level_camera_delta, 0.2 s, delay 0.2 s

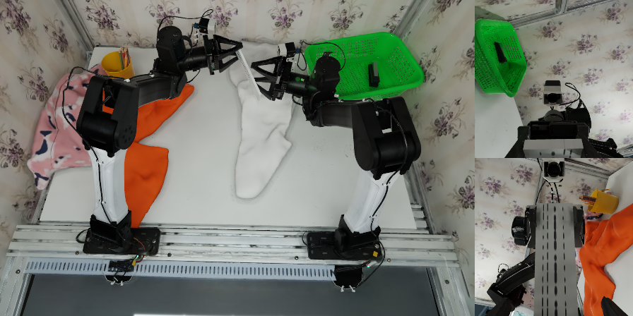R 56 601 563, -97 -5 24, 1 97 23, 76. L 8 584 635, 97 -5 22, 0 -97 -23, 37. Camera 839, 1 89 45, 100 -1 0

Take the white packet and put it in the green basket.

R484499505501500501501 L500500500500500500463
